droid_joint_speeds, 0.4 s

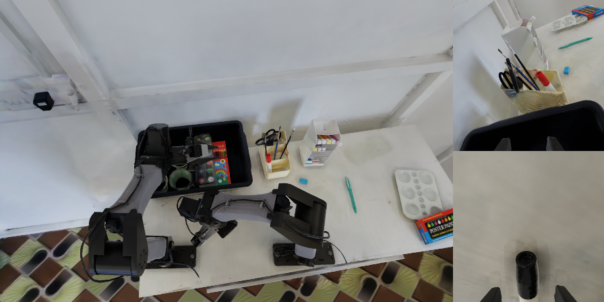R joints 72 103 64 -57 9 -57, 108 33 30, 11 -15 -98, 77 63 -1, 43. L joints -3 77 45 -8 73 63, 287 57 214, 17 -96 -21, -92 -8 -39, 30. Camera -89 15 900, 49 0 -87, -2 -100 -2

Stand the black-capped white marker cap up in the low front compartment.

[0.00, 0.02, -0.02, 0.05, 0.00, 0.00, 0.52, 0.00, 0.00, 0.00, 0.00, 0.00, 0.00, 0.68]
